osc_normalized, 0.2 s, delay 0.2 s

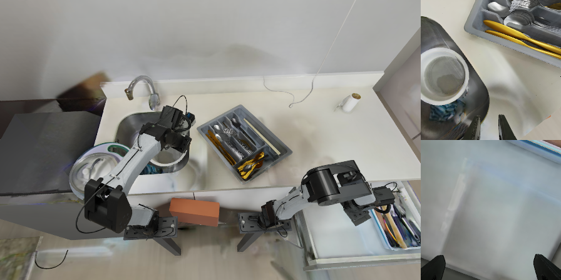R 39 -594 183, 12 -30 -95, -93 -38 0, 91. L 290 80 365, 39 -29 -87, -58 -81 0, 20. Camera -196 -1 1122, 55 -3 -84, -5 -100 0

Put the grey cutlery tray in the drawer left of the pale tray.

[0.056, 0.133, 0.094, -0.008, -0.008, 0.127, -0.99, 0.000, 0.000, 0.000, 0.000, 0.000, 0.000, 0.55]
